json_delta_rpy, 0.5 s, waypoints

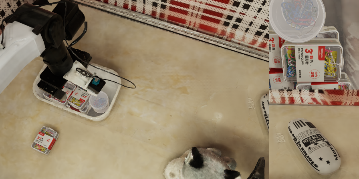R 378 -303 110, 98 -4 -22, -3 -100 5, 90. L 405 263 126, -2 -8 -100, -99 16 1, 85. Camera 169 -13 787, 38 16 -91, 36 -93 -1

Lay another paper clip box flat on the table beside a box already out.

{"right": {"position": {"x": 0.0, "y": 0.0, "z": 0.1}}, "left": {"position": {"x": 6.1, "y": -0.3, "z": 2.2}, "rotation": {"roll": 0.8, "pitch": -0.2, "yaw": 0.2}}}
